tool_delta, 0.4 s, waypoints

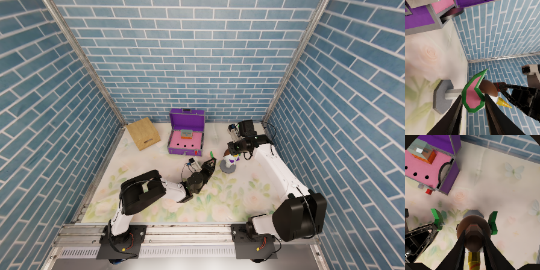R 167 608 417, -18 85 49, 94 0 35, 28. L 68 685 376, 53 6 85, 13 -99 0, 36. Camera 801, 1 77 64, 100 -1 0

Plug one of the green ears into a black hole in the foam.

R500500500499500501490 L510517475501501502489
